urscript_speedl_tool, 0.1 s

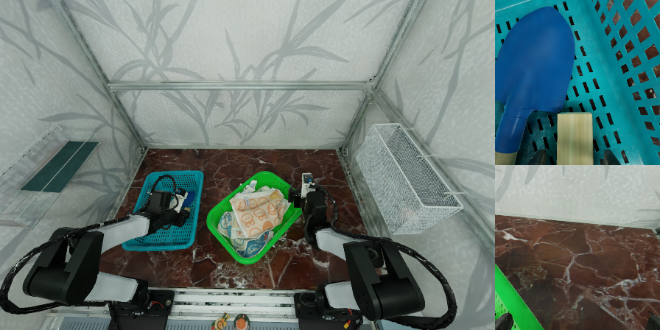R 217 682 454, 6 29 96, 99 -11 -4, 92. L -298 796 394, 18 83 53, 95 -1 -32, 39. Camera 820, -2 77 64, 100 2 0

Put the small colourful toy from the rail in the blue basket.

speedl(in_tool([0.000, 0.000, 0.000, 0.00, 0.00, 0.00]), a=5) # right
rq_move(0) # right
speedl(in_tool([0.000, 0.000, 0.000, 0.00, 0.00, 0.00]), a=5) # left
rq_move(145) # left
